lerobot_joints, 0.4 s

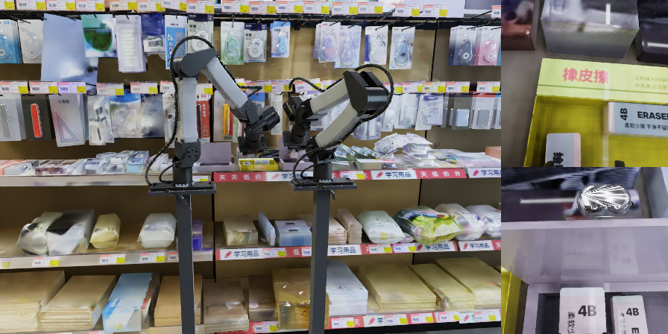R joints 24 40 16 -21 18 20, 231 -183 70, 73 -1 -68, -4 -100 -2, 23. L joints -66 91 42 -14 -43 -59, 234 -18 58, 75 -3 -66, 3 -100 9, 35. Camera -1194 157 329, 97 -12 -22, -12 -99 0
{"right_j1.pos": 24.3, "right_j2.pos": 40.1, "right_j3.pos": 15.8, "right_j4.pos": -21.4, "right_j5.pos": 18.2, "right_j6.pos": 19.5, "right_grip.pos": 25, "left_j1.pos": -66.1, "left_j2.pos": 90.7, "left_j3.pos": 42.2, "left_j4.pos": -14.4, "left_j5.pos": -42.7, "left_j6.pos": -59.5, "left_grip.pos": 38}

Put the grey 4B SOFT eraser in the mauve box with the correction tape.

{"right_j1.pos": 24.2, "right_j2.pos": 39.7, "right_j3.pos": 15.0, "right_j4.pos": -20.0, "right_j5.pos": 17.5, "right_j6.pos": 19.2, "right_grip.pos": 19, "left_j1.pos": -66.1, "left_j2.pos": 91.3, "left_j3.pos": 41.7, "left_j4.pos": -15.5, "left_j5.pos": -43.2, "left_j6.pos": -59.1, "left_grip.pos": 39}
